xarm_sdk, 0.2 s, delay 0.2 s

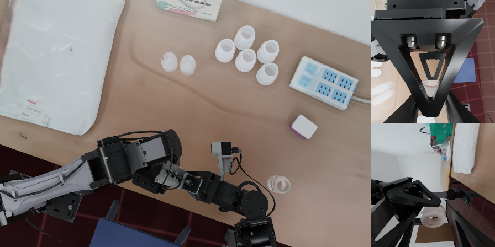R 184 -30 262, 5 100 -3, -4 -2 -100, 71. L 183 -13 264, -4 -48 -88, -100 6 1, 44. Camera 208 -39 1412, 8 3 -100, 33 -94 0
right.set_servo_cartesian([184.3, -29.9, 262.4, -91.5, 2.1, -3.0])
right.set_gripper_position(655)
left.set_servo_cartesian([183.2, -13.5, 263.8, 179.6, -28.8, -93.3])
left.set_gripper_position(406)

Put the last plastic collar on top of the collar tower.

right.set_servo_cartesian([182.8, -29.3, 261.2, -90.5, 1.1, -3.4])
right.set_gripper_position(667)
left.set_servo_cartesian([180.7, -13.2, 263.6, 178.4, -28.7, -93.0])
left.set_gripper_position(303)
